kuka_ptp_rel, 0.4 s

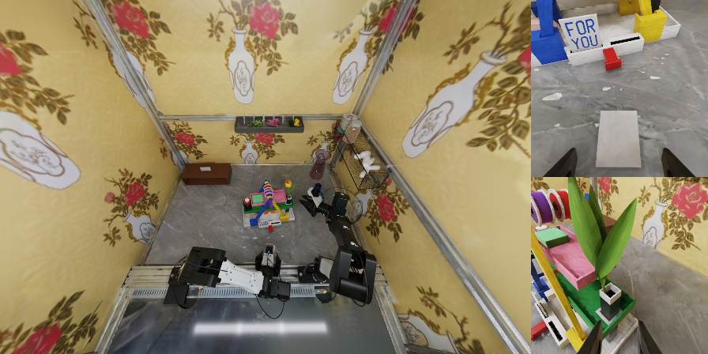R joints -17 68 32 2 -64 -34, 307 -245 196, 62 74 -24, 77 -63 5, 30. L joints -100 118 70 -41 -56 -90, 79 -68 50, 82 -14 -55, -17 -99 1, 69. Camera -134 -53 893, 65 0 -76, 0 -100 -1

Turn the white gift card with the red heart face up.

R: GRIP(30.1)
L: PTP_REL {A1 -0.01, A2 1.89, A3 -1.38, A4 4.26, A5 0.00, A6 0.08}
L: GRIP(70.1)
